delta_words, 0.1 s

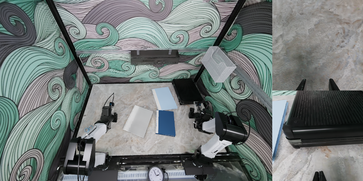R 472 837 492, -3 45 89, 100 3 1, 0. L -194 817 433, 4 72 70, 100 1 -7, 29. Camera 889, 0 76 64, 100 1 0

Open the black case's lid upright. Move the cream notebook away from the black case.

R right 25 up 8 away 12 tipaway 6 ccw 4 tipright 1 open 1 L right 23 up 8 near 23 tipnear 6 cw 6 tipleft 2 close 1
